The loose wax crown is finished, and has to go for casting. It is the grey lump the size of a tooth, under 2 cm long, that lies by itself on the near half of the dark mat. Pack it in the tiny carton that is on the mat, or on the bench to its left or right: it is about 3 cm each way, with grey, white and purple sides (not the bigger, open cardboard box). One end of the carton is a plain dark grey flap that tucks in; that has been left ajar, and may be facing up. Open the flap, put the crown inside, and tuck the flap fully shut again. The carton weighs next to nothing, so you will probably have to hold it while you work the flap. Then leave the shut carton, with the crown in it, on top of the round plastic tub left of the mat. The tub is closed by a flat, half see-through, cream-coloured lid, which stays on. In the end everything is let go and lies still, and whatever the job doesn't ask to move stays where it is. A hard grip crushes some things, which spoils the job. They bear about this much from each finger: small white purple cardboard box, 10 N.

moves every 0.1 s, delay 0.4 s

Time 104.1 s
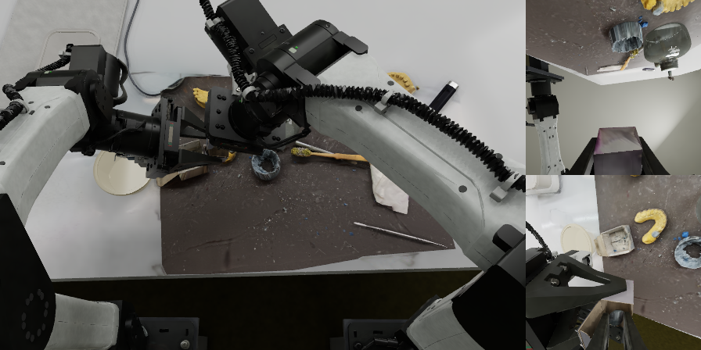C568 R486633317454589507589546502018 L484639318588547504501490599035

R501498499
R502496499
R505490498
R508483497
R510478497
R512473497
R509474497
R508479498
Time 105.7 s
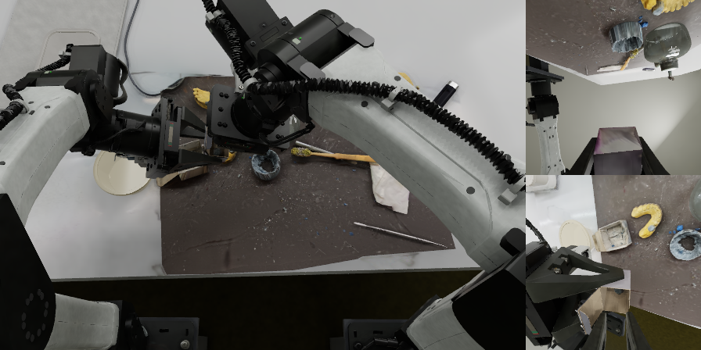C568 R487630316456590505590544500018 L484639318588547504501490599035

hold
hold
R499501501
R499501501
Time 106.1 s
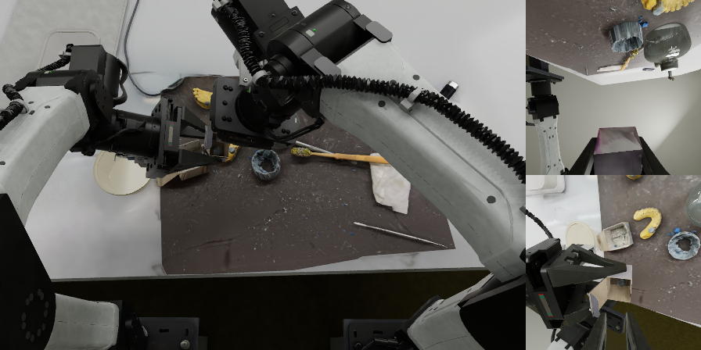C568 R489626316455589507589545502018 L484639318588547504501490599035

R499501501
R499501501
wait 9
R492494501500501501482
R486488502500501501482
R478485502500501501495
R474491499
R477506494495501497500
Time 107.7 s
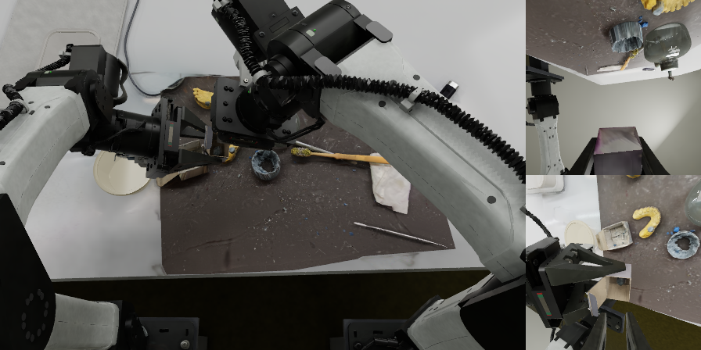C568 R489626316455589507589545503012 L484639318588547504501490599035

R483516494494502496500
R491522496495502495500
R493522499496502496500
R495522500497502497500
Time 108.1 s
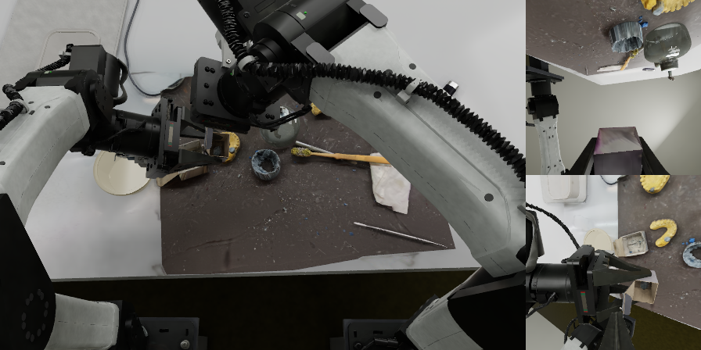C568 R482619318451586511587549505000 L484639318588547504501490599035

R496523500497502497500
R499523499497501497500
R501521498497501497500
R505520498497501498500
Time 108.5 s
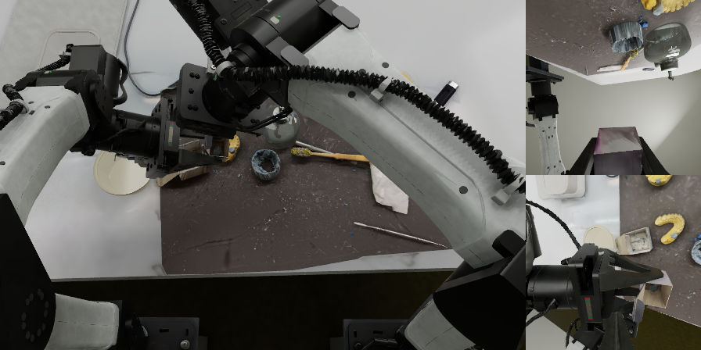C568 R479621317452587509588548504000 L484639318588547504501490599035

R509519498498501498500
R513515498
R515508498
R516504499
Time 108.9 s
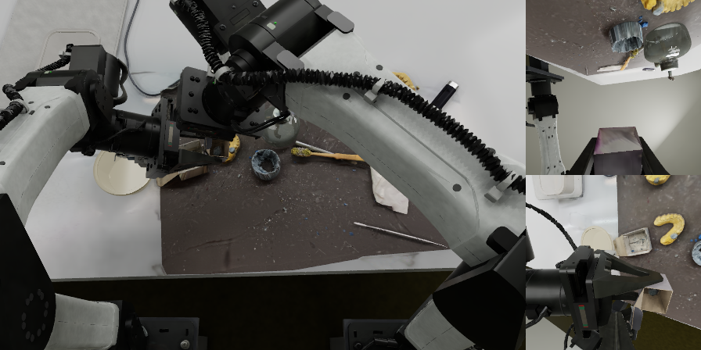C568 R479624317453588509588547503000 L484639318588547504501490599035

R514504498
R511508497
R508511497
R506509497
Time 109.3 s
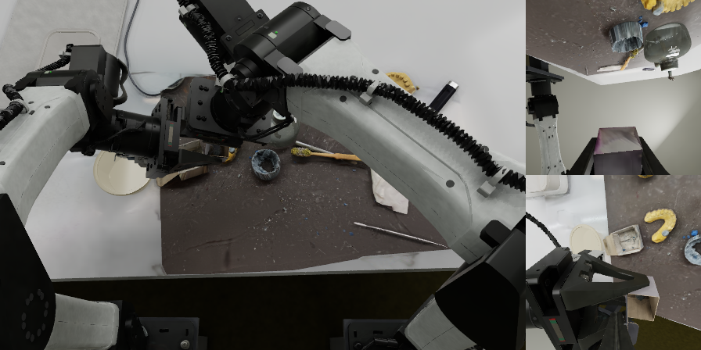C568 R482628317455589507589545500000 L484639318588547504501490599035

R504508497
R503508497
R503508496
R502508496
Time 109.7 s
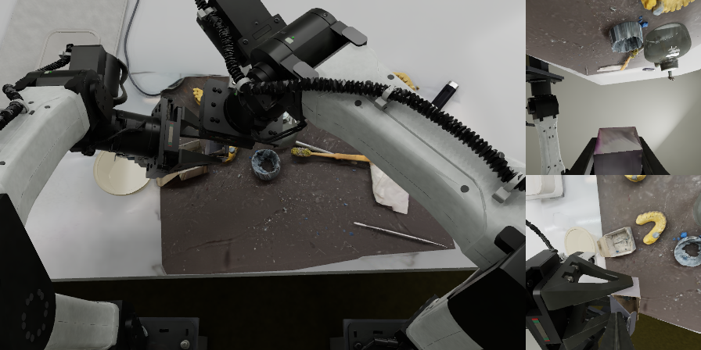C568 R485630318456589508590544500000 L484639318588547504501490599035

R501506496
R500505496
R501505496
R501505496
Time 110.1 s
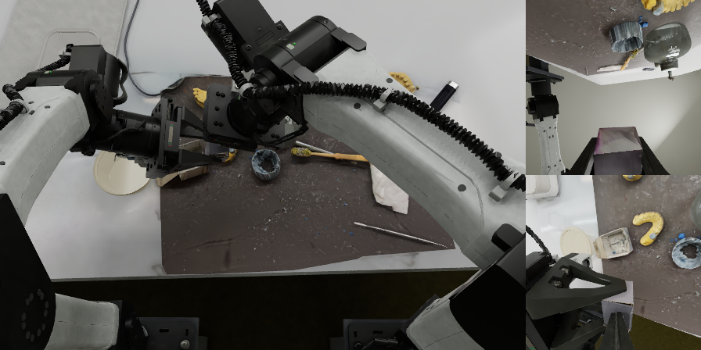C568 R486632318456589508590544500000 L484639318588547504501490599035

R501504496
R501504496
R501504496
R500504496
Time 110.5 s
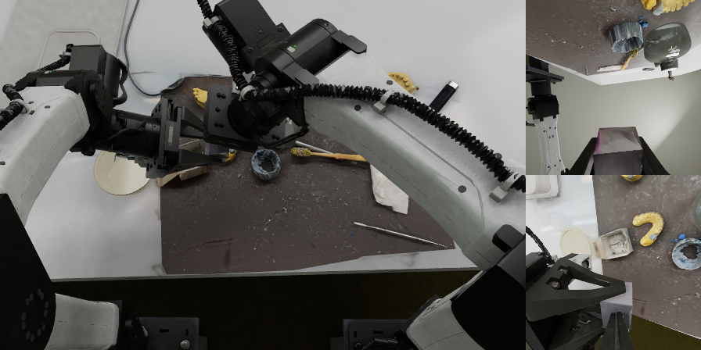C568 R486633318456589509590545501000 L484639318588547504501490599035

R500504496
R501504497
R501504497
R501503497
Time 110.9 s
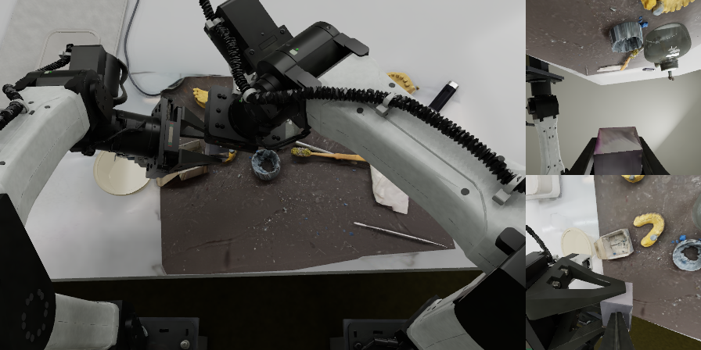C568 R486633318455589510589546501000 L484639317588548504501490599035

R501503497
R501503497
R501503497
R501502497
